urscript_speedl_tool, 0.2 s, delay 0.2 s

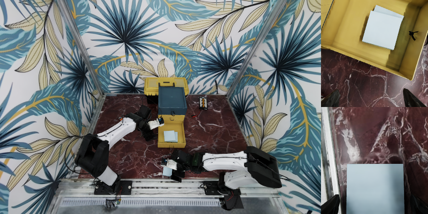R 88 856 225, -46 88 7, 16 0 99, 93. L -31 768 422, 43 88 17, 34 1 -94, 82. Camera 877, 2 77 64, 100 -2 0

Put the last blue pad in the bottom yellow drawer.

speedl(in_tool([0.002, -0.002, -0.002, 0.00, 0.00, 0.00]), a=5) # right
rq_move(0) # right
speedl(in_tool([-0.034, -0.005, -0.010, 0.03, 0.00, -0.02]), a=5) # left
rq_move(33) # left
